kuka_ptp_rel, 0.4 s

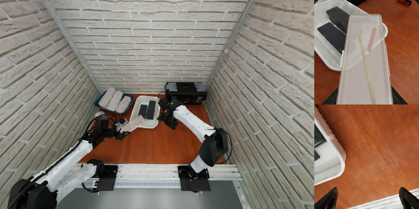R joints 33 95 85 -72 0 65, 278 -130 165, 9 7 -99, -54 -84 -11, 93. L joints -12 56 30 -19 32 26, 248 163 139, 47 -64 -61, -79 -61 3, 68. Camera -47 -57 800, 63 0 -78, 0 -100 1

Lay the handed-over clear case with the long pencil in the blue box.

R: PTP_REL {A1 -7.20, A2 -12.13, A3 -14.32, A4 12.56, A5 -1.13, A6 -32.66}
R: GRIP(93.5)
L: PTP_REL {A1 8.38, A2 19.71, A3 14.80, A4 6.40, A5 -5.66, A6 -6.08}
L: GRIP(44.1)
